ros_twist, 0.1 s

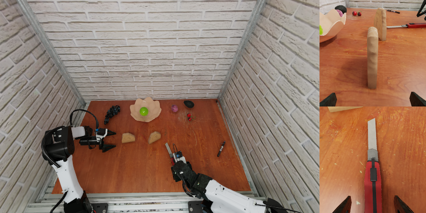R 200 -165 53, 65 22 -73, 31 -95 -1, 56. L 376 233 52, 16 -95 -27, -98 -17 2, 91. Camera -74 -63 870, 67 -1 -74, -2 -100 -1

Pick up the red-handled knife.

right_twist: {linear: {x: 0.014, y: 0.002, z: -0.049}, angular: {x: 0.00, y: 0.00, z: 0.00}}
right_gripper: {position: 0.055}
left_twist: {linear: {x: 0.000, y: 0.000, z: 0.000}, angular: {x: 0.00, y: 0.00, z: 0.00}}
left_gripper: {position: 0.092}
